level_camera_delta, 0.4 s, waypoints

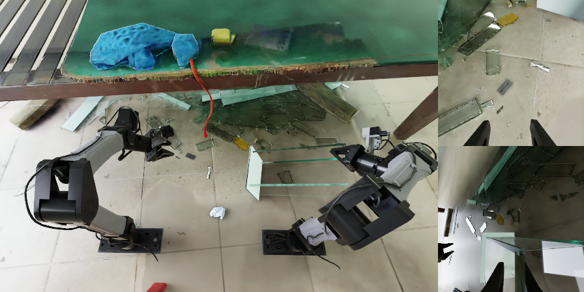R 383 658 342, -44 61 66, 71 68 -15, 19. L -192 749 406, 66 72 22, 28 4 -96, 45. Camera 898, 0 87 49, 100 0 0

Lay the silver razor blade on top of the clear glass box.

R540540500507497518490 L540540510500532494499
